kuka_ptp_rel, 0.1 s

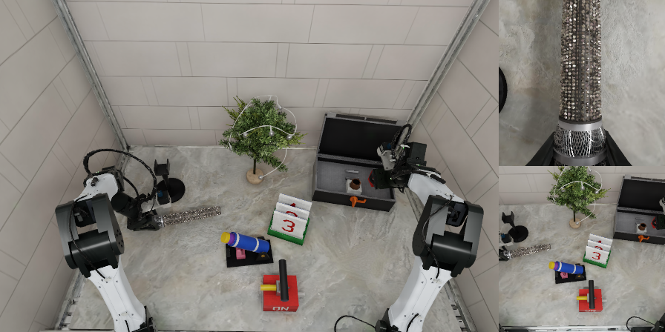R joints -16 115 86 -25 -14 -19, 506 -409 113, 61 6 -79, -13 99 -2, 52. L joints 22 115 82 -63 29 97, 348 353 68, 8 -48 -87, -97 -25 5, 44. Camera -129 54 922, 65 -1 -76, 0 -100 1

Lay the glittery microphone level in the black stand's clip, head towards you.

R: PTP_REL {A1 2.32, A2 -4.14, A3 -4.07, A4 2.56, A5 -0.20, A6 -4.39}
R: GRIP(35.8)
L: PTP_REL {A1 -0.98, A2 -1.84, A3 0.08, A4 -2.76, A5 2.72, A6 -0.63}
L: GRIP(30.5)
